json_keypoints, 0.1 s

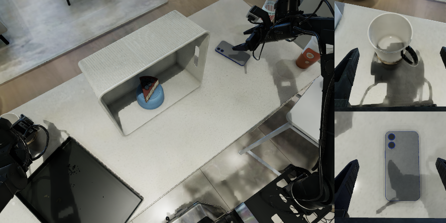R 539 -521 104, 66 25 -71, 36 -93 1, 95. L 598 337 163, 81 27 -52, 32 -95 0, 100. Camera 193 34 724, 34 -21 -92, -52 -85 0
{"right": {"points": [459.6, -550.5, 189.5, 517.9, -466.9, 103.9, 559.2, -574.4, 104.6]}, "left": {"points": [501.0, 303.8, 225.0, 617.2, 280.0, 162.3, 578.8, 393.7, 162.7]}}

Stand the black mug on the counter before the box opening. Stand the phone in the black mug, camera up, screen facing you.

{"right": {"points": [460.9, -554.0, 187.5, 518.9, -470.1, 101.6, 560.5, -578.7, 102.4]}, "left": {"points": [509.8, 308.2, 225.4, 626.5, 285.7, 162.7, 586.0, 399.7, 163.1]}}
